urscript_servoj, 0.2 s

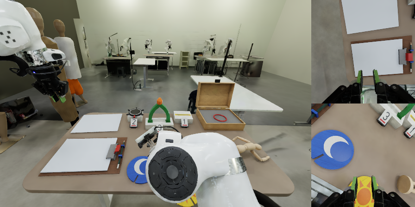R joints 42 -24 29 -151 -38 134 58, 241 -37 121, 63 -5 -77, 48 -76 44, 29. L joints -14 -36 14 -130 9 106 -3, 415 440 304, 18 0 -98, 2 -100 0, 22. Camera -87 5 555, 89 0 -46, 1 -100 1
servoj([0.7355, -0.4189, 0.5106, -2.6342, -0.6588, 2.3324, 1.0207]) # right
rq_move(164) # right
servoj([-0.2378, -0.6213, 0.2388, -2.2649, 0.1581, 1.8437, -0.0598]) # left
rq_move(187) # left

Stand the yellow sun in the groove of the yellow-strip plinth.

servoj([0.8178, -0.4828, 0.5368, -2.7010, -0.6764, 2.2801, 0.8492]) # right
rq_move(162) # right
rq_move(186) # left
